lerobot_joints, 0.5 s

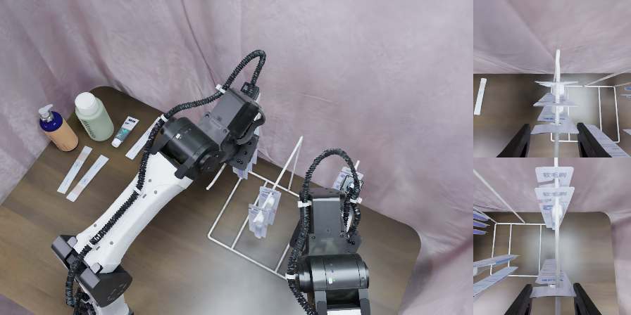R joints 30 90 106 -75 17 25, 333 -89 299, 56 0 -83, 1 -100 0, 40. L joints -16 103 120 -74 -10 -13, 417 138 298, 56 1 -83, 0 -100 -1, 47. Camera 64 -43 1063, 38 20 -91, 46 -89 0
{"right_j1.pos": 30.3, "right_j2.pos": 90.0, "right_j3.pos": 105.6, "right_j4.pos": -75.3, "right_j5.pos": 16.5, "right_j6.pos": 25.5, "right_grip.pos": 43, "left_j1.pos": -16.3, "left_j2.pos": 102.8, "left_j3.pos": 119.9, "left_j4.pos": -74.0, "left_j5.pos": -9.8, "left_j6.pos": -13.2, "left_grip.pos": 51}

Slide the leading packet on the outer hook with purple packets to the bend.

{"right_j1.pos": 32.6, "right_j2.pos": 87.8, "right_j3.pos": 104.7, "right_j4.pos": -79.1, "right_j5.pos": 17.5, "right_j6.pos": 28.8, "right_grip.pos": 38, "left_j1.pos": -16.3, "left_j2.pos": 101.2, "left_j3.pos": 116.1, "left_j4.pos": -71.4, "left_j5.pos": -10.2, "left_j6.pos": -13.1, "left_grip.pos": 37}
